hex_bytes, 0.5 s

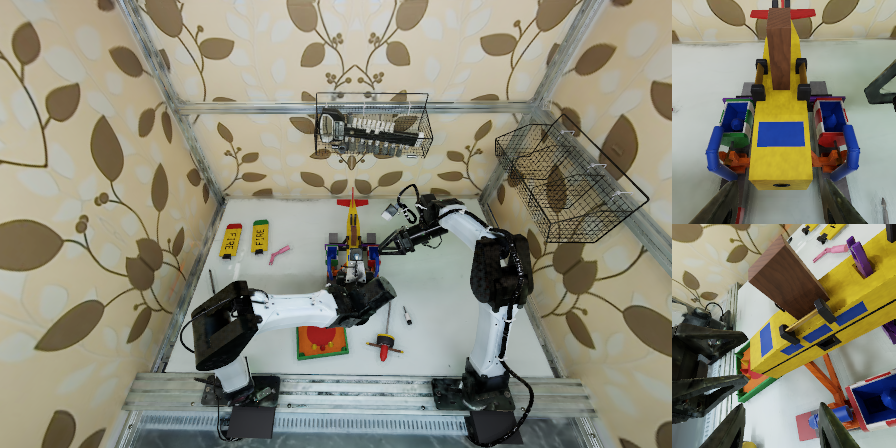R 126 699 480, -89 42 -15, 18 65 74, 46. L 38 715 412, 1 48 88, 100 1 -2, 53. Camera 871, -2 77 64, 100 2 0

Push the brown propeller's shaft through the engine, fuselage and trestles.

8008008008008008008295F68AC60178675883D73E
